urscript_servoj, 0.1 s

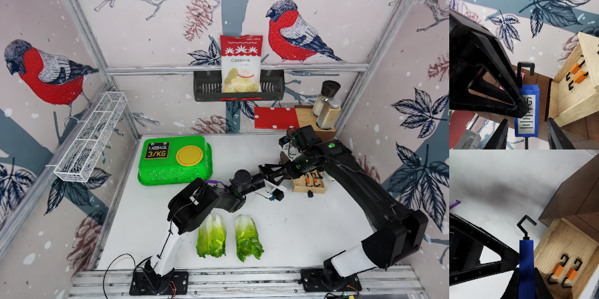R joints 20 87 88 -65 4 -10, 338 -194 222, 42 8 -91, 46 -88 14, 15. L joints -47 126 68 70 24 69, 345 -168 201, 31 -93 18, -21 -25 -94, 40. Camera -130 67 884, 66 0 -75, -2 -100 -1
servoj([0.3575, 1.5191, 1.5311, -1.1421, 0.0713, -0.1693]) # right
rq_move(214) # right
servoj([-0.8208, 2.2027, 1.1953, 1.2196, 0.4205, 1.1984]) # left
rq_move(144) # left

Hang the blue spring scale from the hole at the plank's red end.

rq_move(255) # right
servoj([-0.8292, 2.2138, 1.2320, 1.1814, 0.3973, 1.1999]) # left
rq_move(145) # left
